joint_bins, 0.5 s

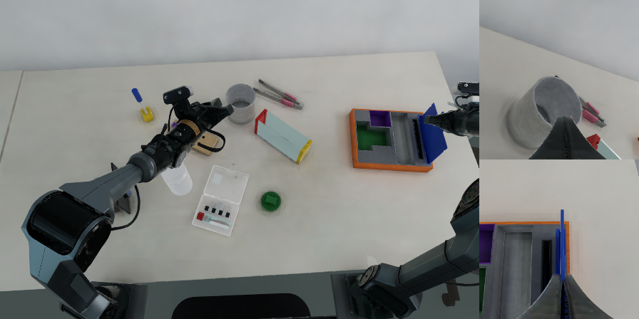R joints -40 111 -80 27 40 -49, 400 -555 131, 54 -5 -84, -13 -99 -2, 3. L joints -24 112 -62 0 -17 -40, 460 36 169, 79 -44 -42, -17 -82 55, 0. Camera 10 -5 860, 39 -1 -92, -5 -100 -1

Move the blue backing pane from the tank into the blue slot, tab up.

129 131 130 132 122 125 0 128 128 128 128 128 128 0
